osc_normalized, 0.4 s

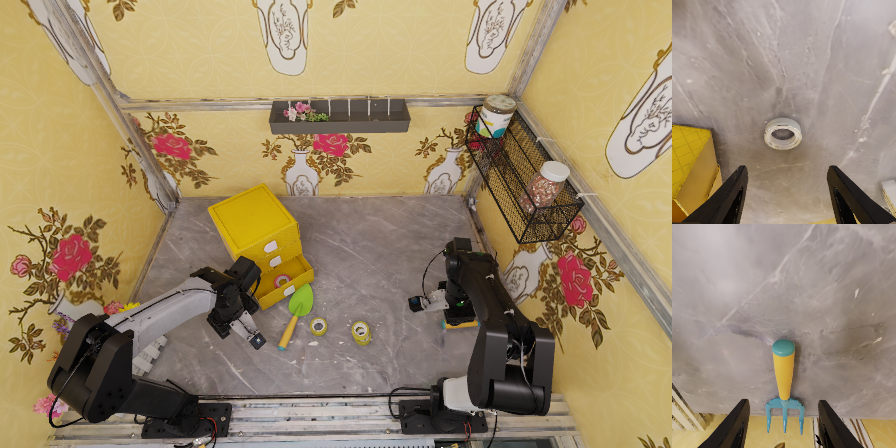R 226 -365 84, 0 -13 -99, 100 1 0, 51. L 226 217 59, 12 13 -99, -72 70 1, 63. Camera -131 -62 885, 65 0 -76, -1 -100 -2

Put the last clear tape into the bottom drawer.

[0.000, 0.000, 0.000, 0.000, 0.000, 0.000, -0.10, 0.011, 0.013, -0.173, 0.003, 0.003, 0.000, -0.39]
